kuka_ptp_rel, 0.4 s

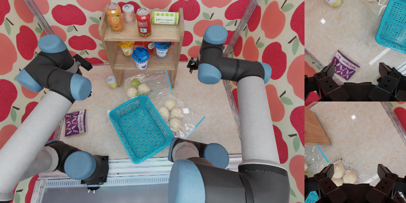R joints -196 -113 118 -104 -93 17, 384 -283 305, 14 -9 -99, -55 -84 -1, 85. L joints -204 -116 116 -89 -89 18, 334 305 300, -2 2 -100, -67 -74 -1, 85. Camera -104 -21 967, 47 -1 -88, -6 -100 -1

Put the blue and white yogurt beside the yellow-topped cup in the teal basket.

R: PTP_REL {A1 11.32, A2 5.83, A3 3.98, A4 -21.59, A5 -4.01, A6 -1.21}
